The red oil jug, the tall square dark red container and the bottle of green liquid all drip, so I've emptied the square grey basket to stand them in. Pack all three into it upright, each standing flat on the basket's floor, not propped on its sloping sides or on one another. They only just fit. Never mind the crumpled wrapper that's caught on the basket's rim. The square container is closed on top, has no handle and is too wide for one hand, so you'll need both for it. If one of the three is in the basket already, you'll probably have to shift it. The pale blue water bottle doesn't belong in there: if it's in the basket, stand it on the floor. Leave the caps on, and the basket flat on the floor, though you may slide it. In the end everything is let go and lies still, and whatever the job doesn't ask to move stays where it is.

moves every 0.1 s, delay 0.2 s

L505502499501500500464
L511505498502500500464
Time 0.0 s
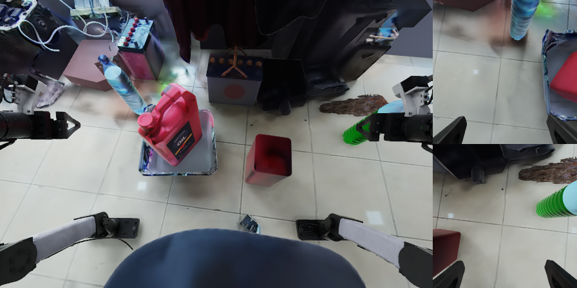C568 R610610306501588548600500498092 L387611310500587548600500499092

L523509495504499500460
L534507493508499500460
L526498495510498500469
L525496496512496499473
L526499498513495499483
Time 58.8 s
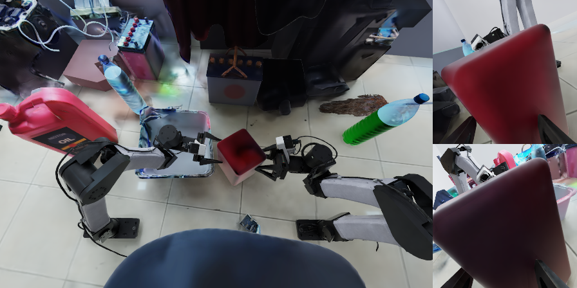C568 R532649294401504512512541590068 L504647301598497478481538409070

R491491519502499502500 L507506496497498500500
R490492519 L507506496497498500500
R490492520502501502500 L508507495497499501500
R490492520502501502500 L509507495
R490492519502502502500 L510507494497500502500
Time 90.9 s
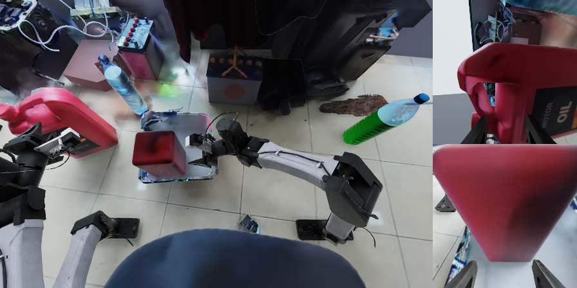C568 R473651300409540494495502600064 L370616311473523594515597480044

L486471512515494511500
L490473510514495509500
L492474508513496508500
L494475506512496507500
L494477506511497506500
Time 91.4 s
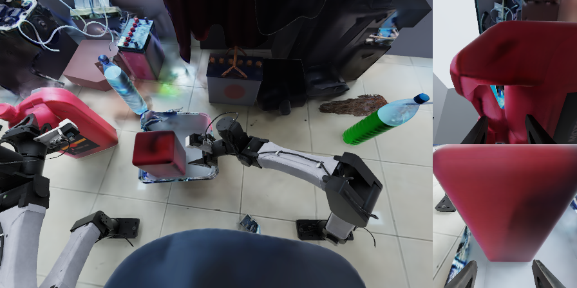C568 R473651300409540494495502600064 L363615317466516593507599485044

L495478507511497506500
L496478507511498505500
L497478505510498505500
L498479502510498504500
L498480500509498504500
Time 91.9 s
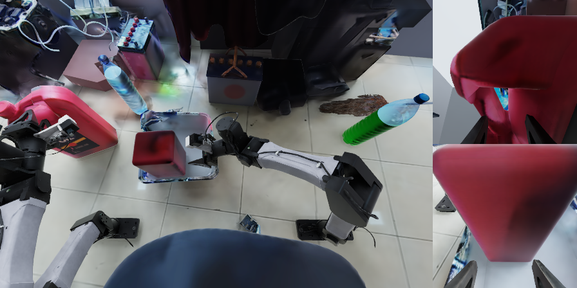C568 R473651300409540494495502600064 L362614320465513593505599487044

L498480500509497504500
L499480500509498504500
L499480500509498504500
L498480500509498503500
L499483500508498503500
L500488499506499502500
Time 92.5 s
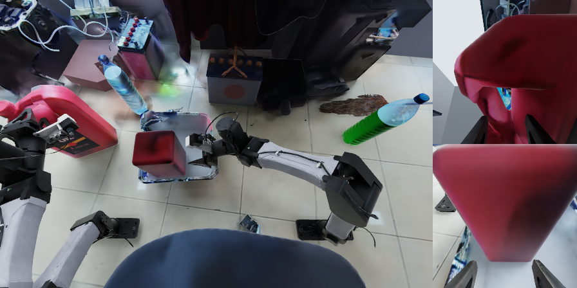C568 R473651300409540494495502600064 L361613321464511593503599490044

L501493499504500501500
L500498499
hold
hold
hold
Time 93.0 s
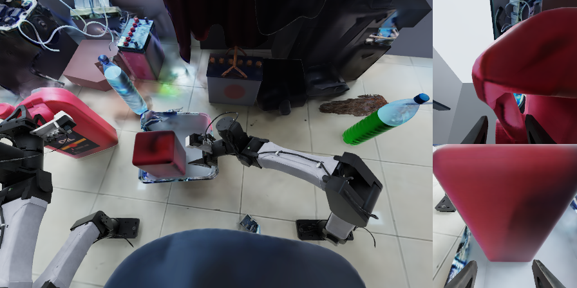C568 R473651300409540494495502600064 L361609321462504593501600496044

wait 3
R506497502500501499500 L498499502
R511494504499502499500 L496498506
R523488508499504498500 L492497512500502499500
R534479513499506498500 L489496517
R532473511500505499500 L491492516
R534461510502505501500 L494489514501503501500
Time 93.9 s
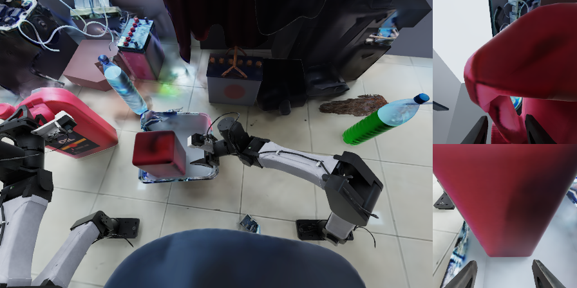C568 R475653301409542495496504600064 L361610322462505593501600495044

R535459508502505501500 L496491514
R541462507501505500500 L495492516
R532469505501503500500 L496492513
R533472504501503499500 L497493511
R535473502500503499500 L498494510
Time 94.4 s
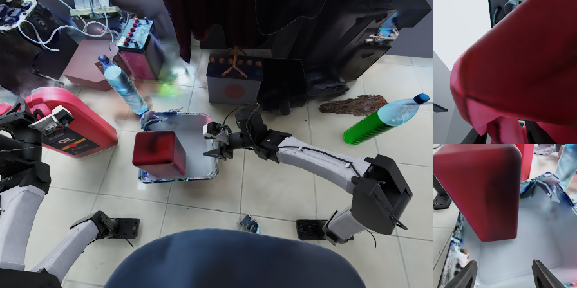C568 R489646308410544504507506600064 L357610327463505593502600495044

R542471503500503498500 L497494512
R533471501 L497494510
R533471500502501500500 L498494508
R535473498502501500500 L499495506
R541471500501502500500 L499495506
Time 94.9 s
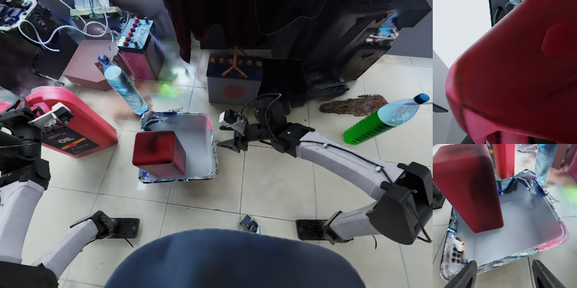C568 R501640314412546512517507598064 L357610329464505593502600495044

R533473499 L499495506
R532473497502501500500 L499495506500501500481
R534475496502501500500 L499495505500501500481
R540471498502502500500 L499495503500500500489
R533473497503501501500
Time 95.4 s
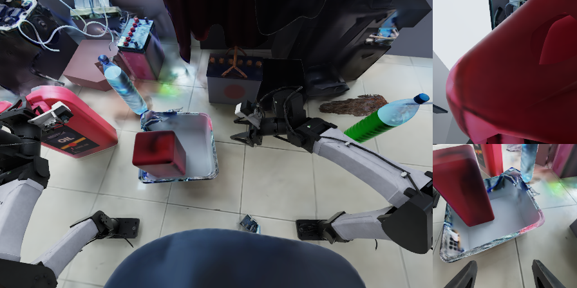C568 R514636318414548518524508597064 L356609330464505593501600495031

R532474495502501500500 L499501500499500500482
R533474495502501500500 L500502500499500500483
R539471497502503500500 L500501500500500500490
R531470497504502501500 L500501500500500500494
R530467495505501502500 L500501500500500500487
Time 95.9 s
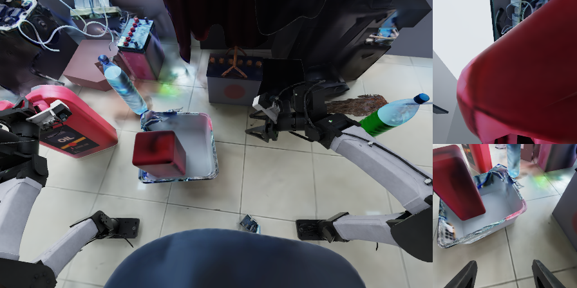C568 R528633323417550525533508594064 L356608331465505594501600496014

R531465495505501502500 L500501500500500500487
R538462497505503502500 L500501500500500500488
R529464496506502502500 L500501500
R527463493506501501500 L500499500
R529463492506502501500 L500497499
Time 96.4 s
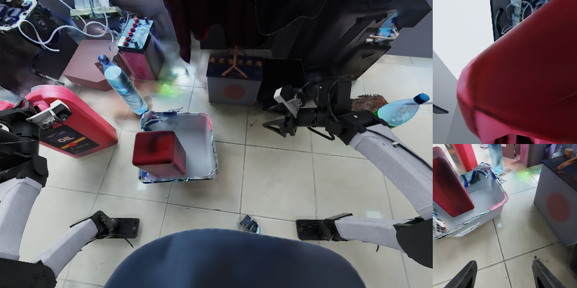C568 R543629327421551533543509590064 L356608331465505594501600496013

R537461493506503501500 L500495499501500501490
R529464492506502501500 L500495499
R527464489506502502500 L500491499502500501490
R528465488506502502500 L500487499503500502490
R535462488506504502500 L500483499504500502490
